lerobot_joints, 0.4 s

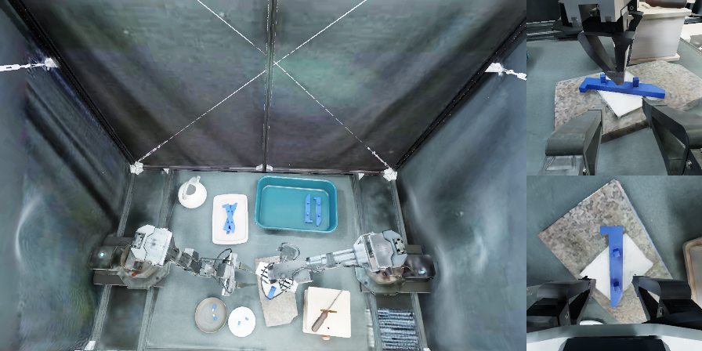R joints 8 18 7 0 65 125, -73 -47 68, 0 -1 -100, -42 -91 1, 46. L joints -7 23 57 0 -70 1, -60 34 70, -14 -97 -18, -99 14 0, 34. Camera -219 19 1258, 45 -1 -89, 2 -100 2
{"right_j1.pos": 8.3, "right_j2.pos": 18.0, "right_j3.pos": 6.7, "right_j4.pos": 0.2, "right_j5.pos": 64.6, "right_j6.pos": 124.7, "right_grip.pos": 75, "left_j1.pos": -7.2, "left_j2.pos": 23.2, "left_j3.pos": 56.9, "left_j4.pos": 0.0, "left_j5.pos": -70.3, "left_j6.pos": 0.5, "left_grip.pos": 55}

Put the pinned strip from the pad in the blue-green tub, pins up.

{"right_j1.pos": 8.6, "right_j2.pos": 18.3, "right_j3.pos": 6.8, "right_j4.pos": 0.1, "right_j5.pos": 64.5, "right_j6.pos": 124.7, "right_grip.pos": 66, "left_j1.pos": -7.2, "left_j2.pos": 23.2, "left_j3.pos": 56.9, "left_j4.pos": 0.0, "left_j5.pos": -70.3, "left_j6.pos": 0.5, "left_grip.pos": 56}
